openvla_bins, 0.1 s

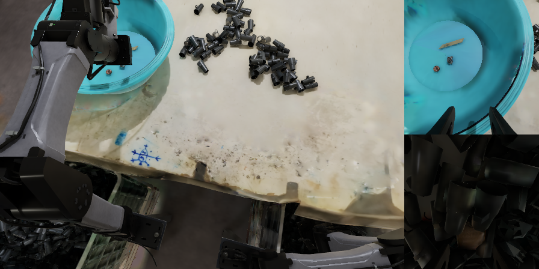R 436 410 911, 18 26 95, 32 90 -31, 52. L -223 -225 590, 0 -27 96, 100 0 0, 42. Camera 700, 0 -33 -94

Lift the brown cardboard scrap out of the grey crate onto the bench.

128 128 129 128 127 128 143 128 128 128 128 128 128 118
